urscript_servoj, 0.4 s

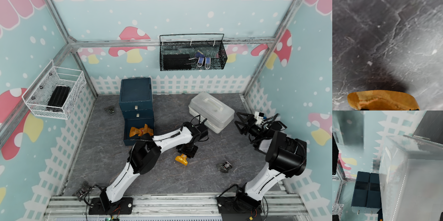R joints -31 106 41 53 -66 68, 413 -373 143, 81 58 -9, 4 -21 -98, 90. L joints -57 134 112 -70 0 -25, 247 -66 26, -2 3 -100, -52 -86 -2, 31. Camera -119 45 883, 63 0 -78, -1 -100 0
servoj([-0.5378, 1.8421, 0.7097, 0.9326, -1.1568, 1.1923]) # right
rq_move(6) # right
servoj([-0.9983, 2.3379, 1.9589, -1.2221, -0.0038, -0.4307]) # left
rq_move(171) # left

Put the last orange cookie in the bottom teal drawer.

servoj([-0.7922, 1.9655, 1.7299, -1.2951, 0.0253, -0.8850]) # left
rq_move(255) # left
